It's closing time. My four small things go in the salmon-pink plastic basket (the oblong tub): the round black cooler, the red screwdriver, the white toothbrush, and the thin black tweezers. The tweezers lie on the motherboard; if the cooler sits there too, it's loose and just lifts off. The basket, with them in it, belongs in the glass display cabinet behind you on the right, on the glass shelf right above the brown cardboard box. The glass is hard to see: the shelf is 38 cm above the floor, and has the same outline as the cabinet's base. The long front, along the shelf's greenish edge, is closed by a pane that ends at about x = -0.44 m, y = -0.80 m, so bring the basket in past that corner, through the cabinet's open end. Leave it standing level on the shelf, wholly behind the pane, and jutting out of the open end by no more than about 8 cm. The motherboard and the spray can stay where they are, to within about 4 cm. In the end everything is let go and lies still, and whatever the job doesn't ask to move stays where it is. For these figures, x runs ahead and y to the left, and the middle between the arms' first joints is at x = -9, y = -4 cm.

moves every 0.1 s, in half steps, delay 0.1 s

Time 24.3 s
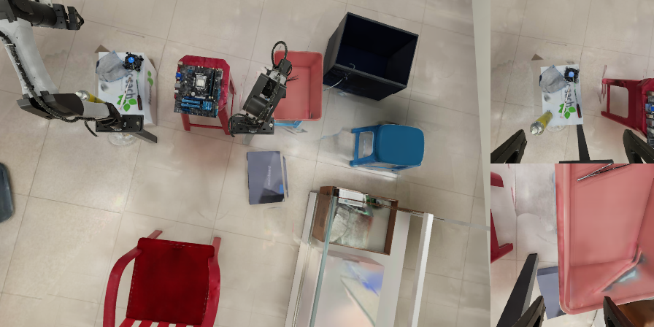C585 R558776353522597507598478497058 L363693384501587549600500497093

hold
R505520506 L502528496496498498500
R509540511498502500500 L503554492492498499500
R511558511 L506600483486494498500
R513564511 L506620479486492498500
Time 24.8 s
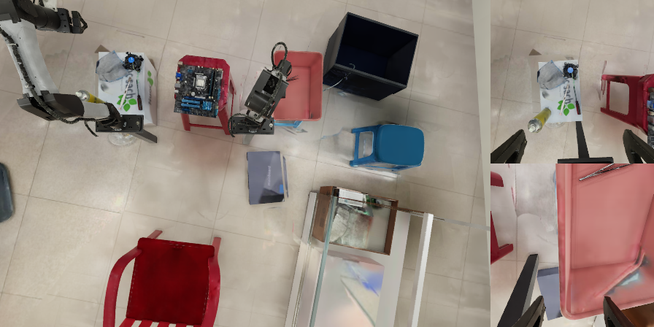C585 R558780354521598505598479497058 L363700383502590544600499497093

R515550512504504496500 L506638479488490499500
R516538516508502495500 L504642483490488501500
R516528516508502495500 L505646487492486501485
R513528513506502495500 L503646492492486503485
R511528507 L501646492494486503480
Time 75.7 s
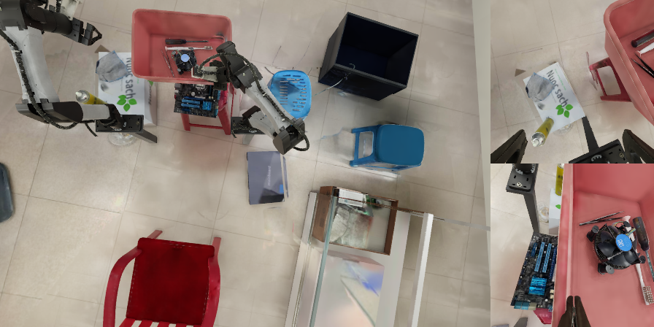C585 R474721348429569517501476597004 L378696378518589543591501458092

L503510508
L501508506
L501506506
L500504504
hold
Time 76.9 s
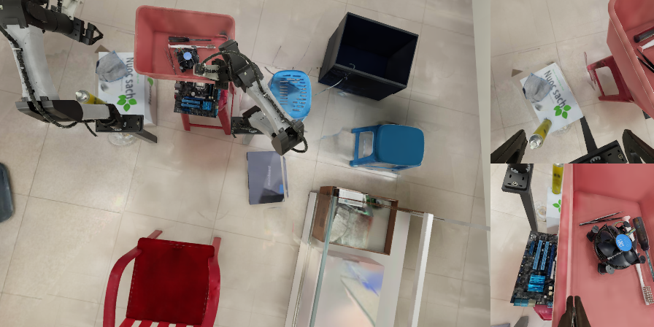C585 R478719350431569521506477597004 L378698379520589541591499458092

R619456537500552500498
R632478528496556500498
R632506514490556501498
R627522504486554502498
R618528497487550505498
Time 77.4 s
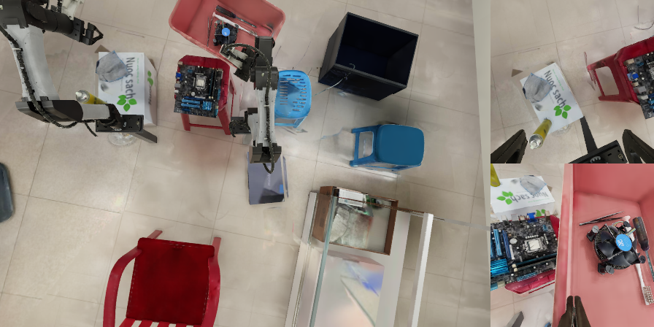C585 R506710363450567555549470582004 L378698379520589541591499458092

R614526496491546509498
R612528492493546513498
R610532490496546515498
R605534481498546516498
R602538473500546520498
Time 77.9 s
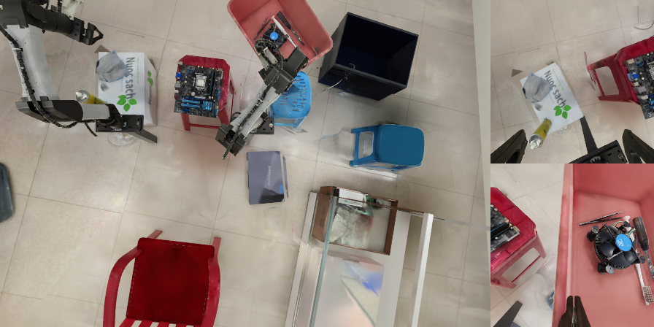C585 R539714363484569570581468550004 L378698379520589541591499458092

R601540465502548522498
R605540464504550522498
R610538460508550519498
R616536457512552517498
R623536450514552517498
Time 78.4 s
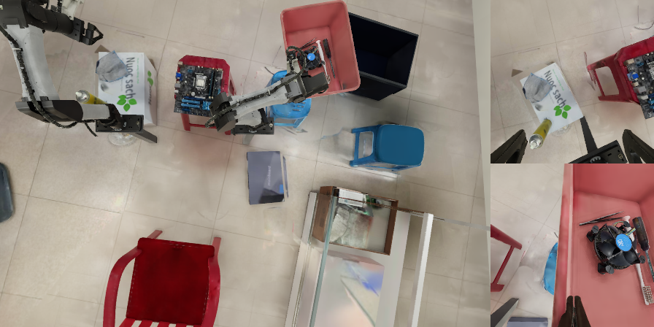C585 R567719353515571569595470511004 L378698379520589541591499458092

R627536448514552515498
R629536444516554514498
R632534439515554512498
R638532433513556511498
R643530426511558509498
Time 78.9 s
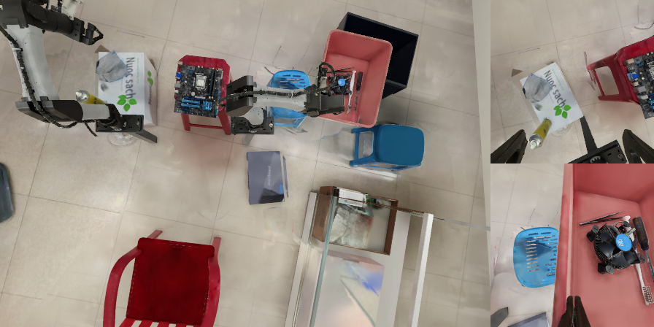C585 R596726339538570560592473473004 L378698379520589541591499458092

R646524422509560505498
R652516419508560501498
R658512414508562497498
R661512410506562497498
R659516404506564497498
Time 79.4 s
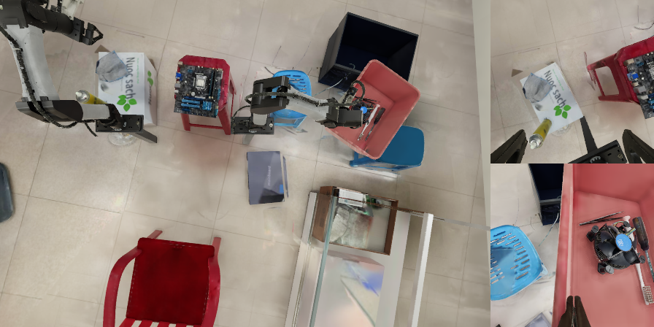C585 R624733323554571544577478441004 L378697379520589541591499458092

R658518400504566498498
R654522395504568496498
R653524391502570496498
R650524383500572496498
R647524375500574496498
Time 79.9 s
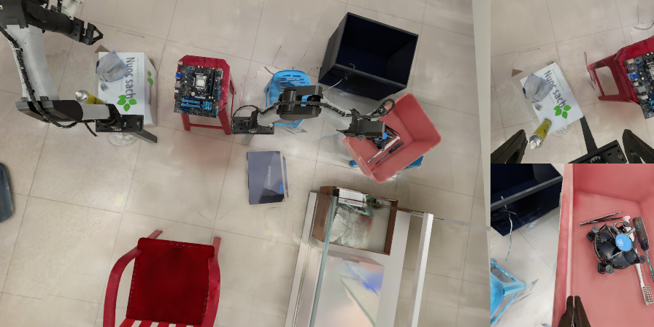C585 R654740306566572523551480417004 L378697379520589541591499458092

R636524366497572494498
R624524360495570494498
R596524361496562496498
R574522367496554498498
R542520383496540502498
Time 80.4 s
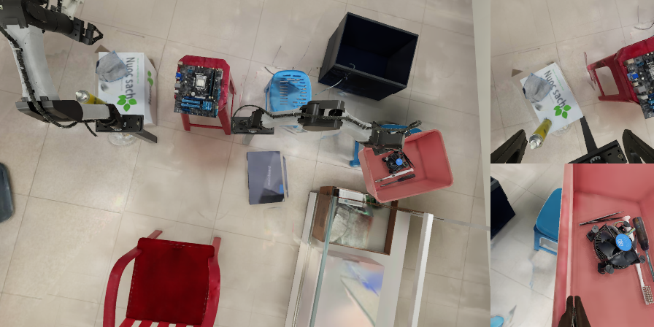C585 R680747286571570501520480404004 L378697379520589541591499458092

R523522399496530504498
R506520425497520506498
R500518446497516506498
R498512466495512507498
R497508476494510505498
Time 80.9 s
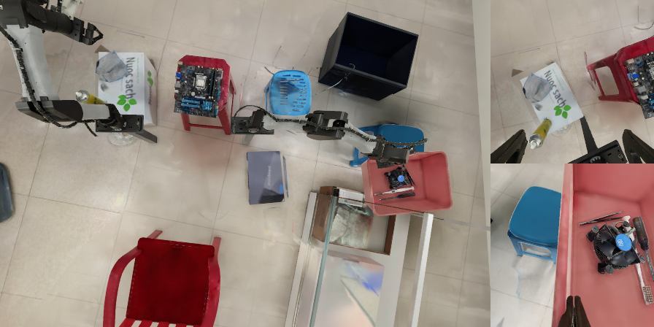C585 R685750271571570493509481402004 L378697379520589541591499458092

R500502482494510503498
R500502482494510503498
R500500482494510503498
R500500482494510503498
R500502482494510503498
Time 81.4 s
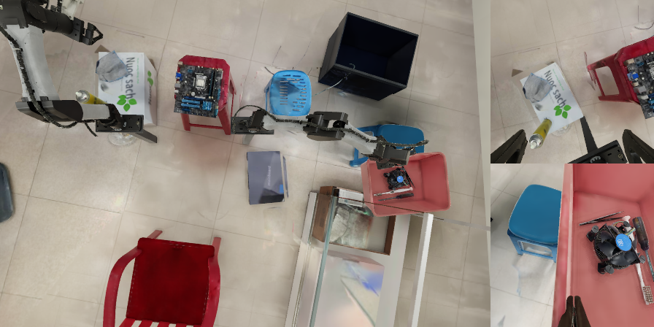C585 R685750270570571493509482402004 L378697379520589541591499458092

R498504484494510503498
R497506490496506502498
R497506494
R498504500
hold
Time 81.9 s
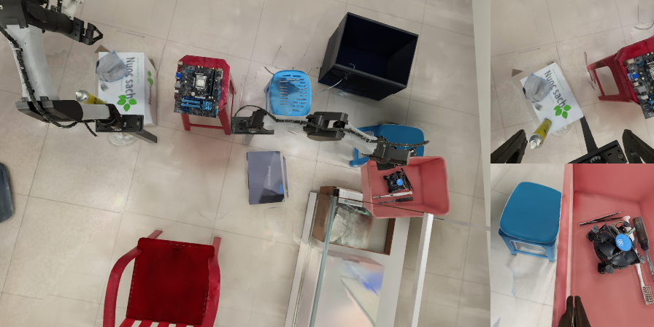C585 R685750268569571488505479402004 L378697379520589541591499458092

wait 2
R499506476500504500498
R499512452500506500498
R499518418500512500498
R496520388500516500498
R489520366500520500498
R485518363498520500498
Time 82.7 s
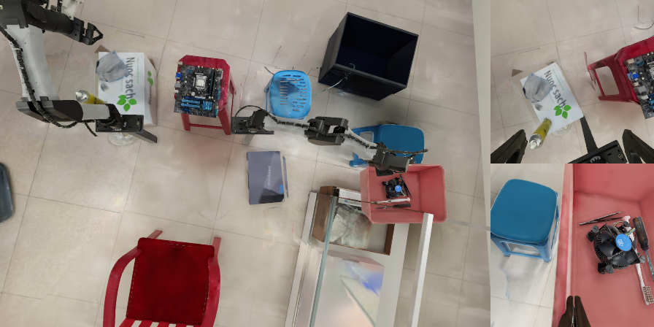C585 R686754258568571485500480402004 L378697379520589541591499458092

R482518373500518500498
R481520385500516500498
R478524406500514502498
R473528418500514502498
R474532448500510502498
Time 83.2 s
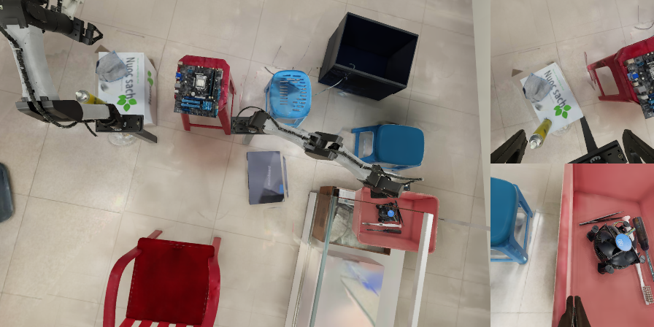C585 R682759231566571474485479403004 L378697379520589541591499458092

R481532470500506502498
R493530487
R502530496
R506532499
R506536499
